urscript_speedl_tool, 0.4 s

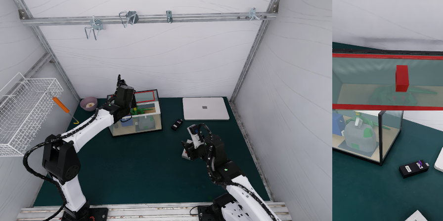R 92 654 398, -47 43 77, 85 0 52, 56. L -226 604 636, -16 46 87, 98 1 18, 46. Camera 856, -1 74 67, 100 2 0

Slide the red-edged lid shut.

speedl(in_tool([0.000, 0.000, 0.000, 0.00, 0.00, 0.00]), a=5) # right
rq_move(104) # right
speedl(in_tool([0.004, 0.023, 0.016, -0.03, -0.06, 0.02]), a=5) # left
rq_move(129) # left
